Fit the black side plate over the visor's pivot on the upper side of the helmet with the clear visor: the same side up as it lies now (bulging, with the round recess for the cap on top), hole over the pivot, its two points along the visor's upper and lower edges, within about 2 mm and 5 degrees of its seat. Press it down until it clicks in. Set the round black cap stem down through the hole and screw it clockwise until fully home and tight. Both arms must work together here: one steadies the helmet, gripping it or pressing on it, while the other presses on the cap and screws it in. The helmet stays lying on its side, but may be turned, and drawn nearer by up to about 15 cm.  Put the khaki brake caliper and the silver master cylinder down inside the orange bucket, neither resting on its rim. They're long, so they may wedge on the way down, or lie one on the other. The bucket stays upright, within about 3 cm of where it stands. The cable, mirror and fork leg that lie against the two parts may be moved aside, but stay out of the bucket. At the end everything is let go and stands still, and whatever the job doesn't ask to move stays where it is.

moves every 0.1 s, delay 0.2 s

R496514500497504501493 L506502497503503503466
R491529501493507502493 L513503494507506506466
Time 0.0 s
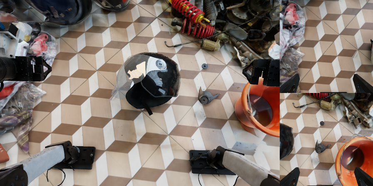C572 R592606297503588548600500495095 L413608303502588547600500496094

R488541500490510503500 L518504492510509508481
R489541500491513503500 L518499493514510510500
R491539501492516503500 L516497497515509511500
R491538502492516502500 L515498499515509511500
R490539503492516502500 L514499500515509511500
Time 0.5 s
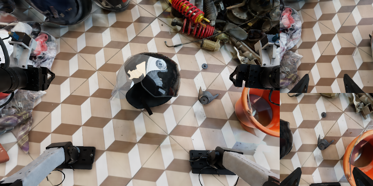C572 R587621297502594535599503487089 L421611298501585553598508484061

R490541503491516502500 L514499500515508511500
R491544503491517503500 L514497500515508511500
R492544502491517503500 L514496500516508511500
R493544502491516502500 L513497500516507510500
R493543502491515502500 L513497500516507510500
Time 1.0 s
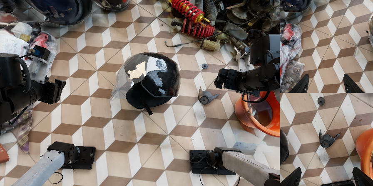C572 R581640297504598521595503469089 L429614294501575566592525470061

R496544502492514502500 L514496500516507510500
R498545501492513502500 L514496500516506510500
R499545500493512502500 L514496500516506510500
R499545500493511502500 L513496500516505510500
R499546500493510502500 L512495500516505509500
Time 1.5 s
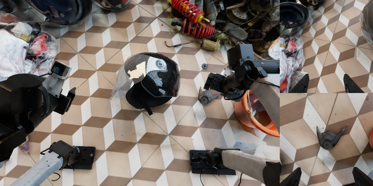C572 R580656297503599510590501456089 L437616291504566575584539461061

R499546500493510503500 L512495499517505509500
R499531500495507502500 L515496498518506510500
R499516500498505502500 L519497496520508511500
R499504499499503501500 L521496495521508512500
R499501496 L522496495522508512500
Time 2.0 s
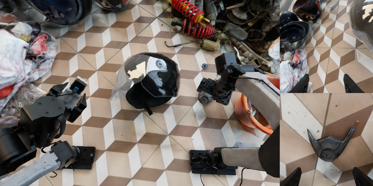C572 R579671298502600503585500448089 L446618288510554584571556456061

R500502494497501501500 L521495495523508511500
R500502493497501501500 L521494494523508510500
R500502493497501501500 L521493494523508510500
R500501493 L523492494522509510500
R500501494 L524493493522509510500
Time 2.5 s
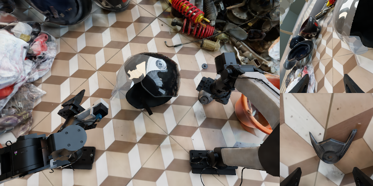C572 R579671299502600504585501447089 L457622283520536591549577459061

R501501495 L525492492521510509500
R501501497 L527492491521511509500
L528491490521511508500
L529491490520512508500
L530490489520513508500
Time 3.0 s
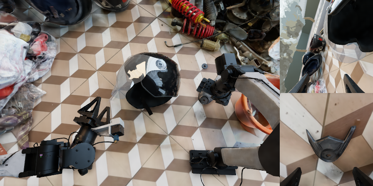C572 R579671297501600502584500446089 L469626278534518592524593473061

L530490491519513508500
L531490492519514508500
L533489496519516507500
L534489499518518507500
L534487506518519507500
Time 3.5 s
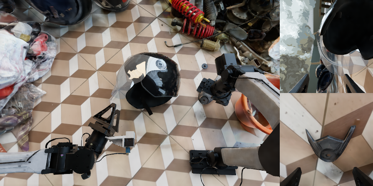C572 R579671297501600502584500446089 L479628275546507589504599490061

L534486510519519506500
L533486511518520505500
L531487508517520504500
L527484505515519502500
L520483500512515499500
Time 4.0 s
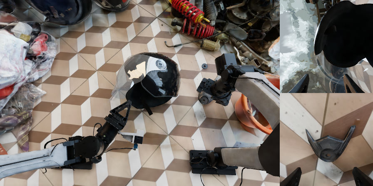C572 R579671297501600502584500446089 L491632282561503579483598509061

L517483499510513499500
L515484499509511498500
L514486502508509499500
L513486503508508498500
L513483503508507497500
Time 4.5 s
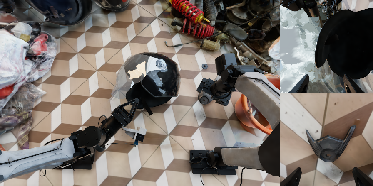C572 R579671297501600502584500446089 L496633283570501572479596519061

L512481504508507497500
L512481504507507497500
L510481503506506496500
L508483500505504496500
L506485499504503495500
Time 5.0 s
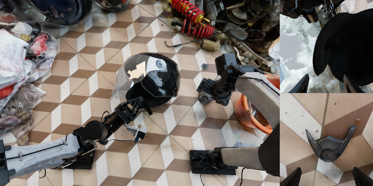C572 R579671297501600502584500446089 L498633285574500568477594525061

L504484499503502495500
L504485500503502495500
L503485500503502495500
L502486500502501495500
L501491501502501497500
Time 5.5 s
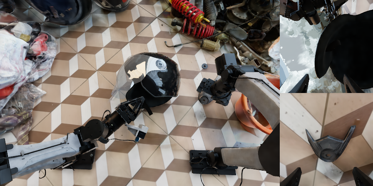C572 R579671297501600502584500446089 L500631285575497566480594528061

L500495501
hold
hold
hold
hold
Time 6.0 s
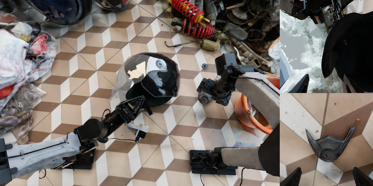C572 R579671297501600502584500446089 L500629285576494565482594529061

R501510501 L506499505
R502519501 L511498510
R502522501 L513499511
R503520503 L512501510
R502515506 L510501507
R502513506 L509501507
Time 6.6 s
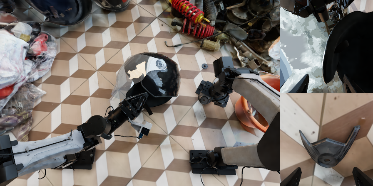C572 R580678296501600500584499446089 L504628289575494566482594529061

R502511504 L507501505
R501508503 L506502505
R501507503 L506501505
R501507502 L507501506
R501508501 L507502506
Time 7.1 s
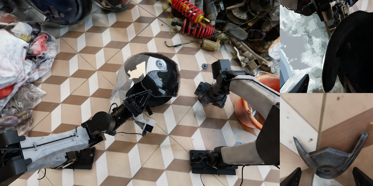C572 R580682297501600501584500446089 L507627291575494565482594529061

R501506501 L506503504
R500503501 L504504502
R500502501 L502503501
R500502500 L501503500
R500502500 L500503500
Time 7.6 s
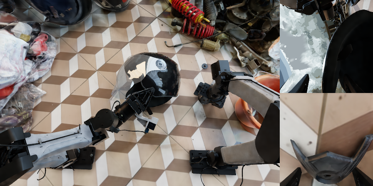C572 R580683297501600501584500446089 L508627292576494565482594529061

R500502500 L500503500
R500502499 L500503500
R500502499 L500503500
R500502499 L500503500
R500502499 L500502500
R500502499
R500502499
R500502499
R500502499
R500502499500500500476 L500501500499500500460
R500502499500500500476 L500501500499500500460
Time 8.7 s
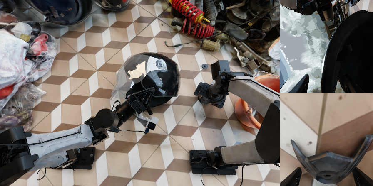C572 R580683297501600502584500446083 L508627292576494565482594529052

R500501499500500500487 L500501500499500500460
R501501498499500500495 L500500500499500499478
R500501498499500500495 L500499500500500499480
R500501498499500500495 L500499500500500499480
R500501498499500500505 L500499500500500499480
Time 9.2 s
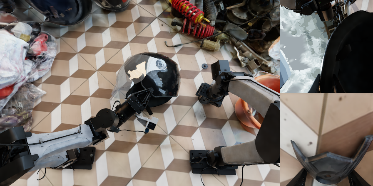C572 R580683297501600502584500446070 L508628292576495565481594529021

R500493499
R500485498
R500476499
R500470500
R500465503
R500469504
R500472503
R500475501
R500475502
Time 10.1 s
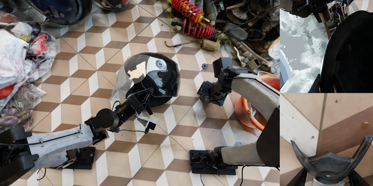C572 R580677297501600499584499446070 L508628292576495565481594529021

R500474504503500500500
R500473504504500500500
R500473504504500500500
R500474504503500500500
R500478504503500500500
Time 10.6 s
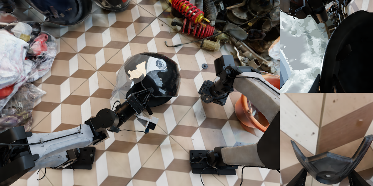C572 R580674297501600499584499446070 L508628292576495565481594529021

R500481504
R500484502
R500484503503500500500
R500484504503500500500
R500484504504500500500
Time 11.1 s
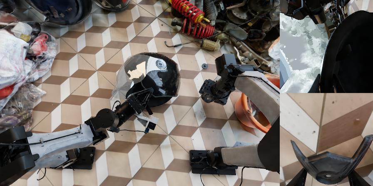C572 R580672297501600499584498446070 L508628292575495565481594529021

R500486504504500500500
R500490502
R500496501
hold
hold
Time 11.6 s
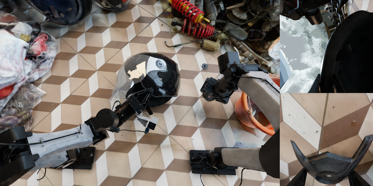C572 R580668298501600502584500446070 L508628292575495565481594529021

hold
R500486501500495500500
R500471501501490501500
R500458501502486502500
R500466497502488502500
R497466494501484502500
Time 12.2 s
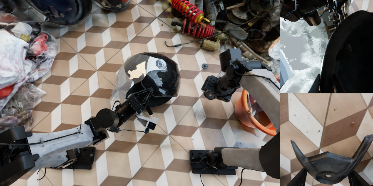C572 R580659300501600506588502453070 L508628292575495565481594529021

R495466492500479503500
R495474495500483502500
R495476496502480503500
R495481495502478503500
R493479497503474504500
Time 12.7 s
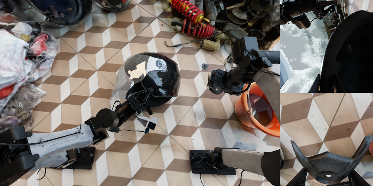C572 R580649300498600508595504469070 L508628292575495565481594529021

R492476500504472504500 L500500500500501500490
R490476500505471504500 L499500499500503500490
R490477500505470504500 L499500499500505500490
R488479500504470505500 L498500498500509500490
R487480500504470505500 L499500497500511501490
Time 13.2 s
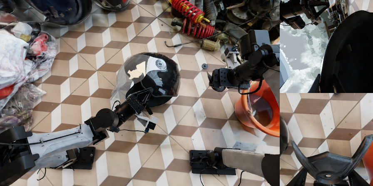C572 R578639301491599512600508504070 L508628293576494564483594529021

R483482501504470505500 L499501496500514502490
R480485500504470505500 L500501495500516502490
R472489501503470505500 L500502494501518502490
R465491502503470506500 L501502492501519502490
R458495503502469506500 L502503491501520503490
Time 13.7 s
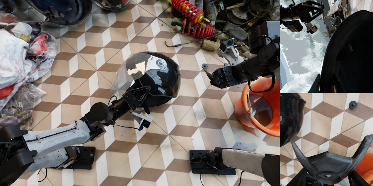C572 R574631302485598515594509534070 L506627294583493555488595530021

R456497504503470506500 L503503491501520503490
R455498504503471506500 L504503490501521503490
R454498504503472506500 L506503490502521503490
R457498505503473506500 L508502491501520502490
R462499505503476505500 L509502491501518502490
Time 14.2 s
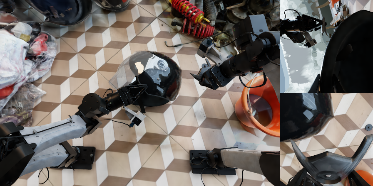C572 R558628303476596512574510566070 L503627296591493541493595531021

R468500503502480505500 L509502491501516502490
R478501502501486504500 L509502490501513503490
R480501502500489504500 L509502490500511503490
R481501502500490503500 L509501490500510502490
R480502502500490503500 L509502490500510502490
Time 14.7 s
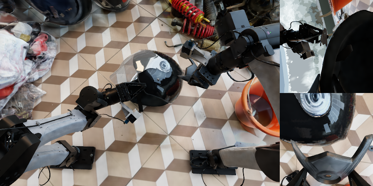C572 R548627304471595510557509582070 L503627296595493531497595532021

R481502501500490504500 L509501490500511502490
R484503501499491504500 L508502490500510502490
R484502502499492504500 L505502492500508502490
R483502502499492503500 L502502495500505502490
R485503501499493503500 L501502498
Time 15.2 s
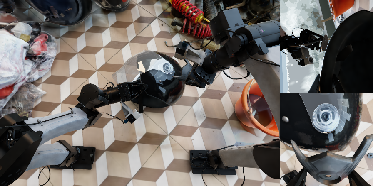C572 R544626305469595509549508587070 L505627295597493523499594533021

R488503500499495503500 L499502501500501501490
R491504500498496503500 L499502503500501501490
R492504500498497503500 L499502503
R492504500498498503500 L499502503
R492504501498498503500 L499502502
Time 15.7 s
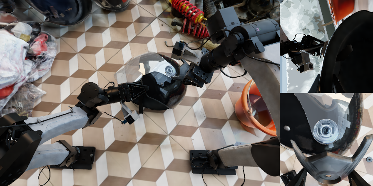C572 R542626305468594508545508589070 L505627294598494519499594533021

R493504501498498502500 L499502502
R495503501 L499502502
R497500501 L499502502
R499498501 L499502502
R500498501 L500502502
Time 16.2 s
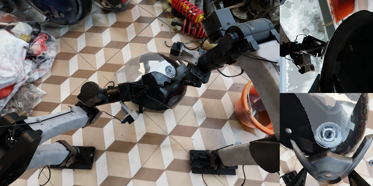C572 R540627305466594505543511590070 L505627294598494519499594533021

L500502502
L500502502
L500502502
L500502502
L500502502
R492497505 L500502502
R484495509500499501500 L500502502
R484496509 L500502502
R486500507 L500502502
